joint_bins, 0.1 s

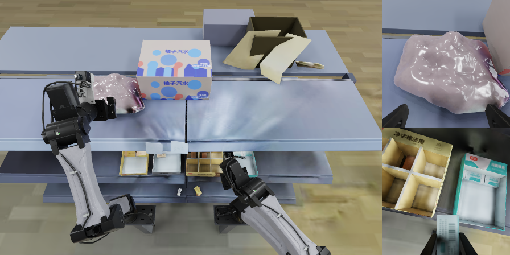R joints 35 25 31 -63 21 14, 149 -193 123, 61 0 -80, 21 -96 16, 24. L joints 19 66 101 -69 16 9, 279 281 419, 83 1 -56, 2 -100 2, 92. Camera -169 -17 971, 54 -1 -84, 0 -100 1

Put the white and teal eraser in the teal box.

100 122 120 139 112 111 0 128 128 128 128 128 128 255
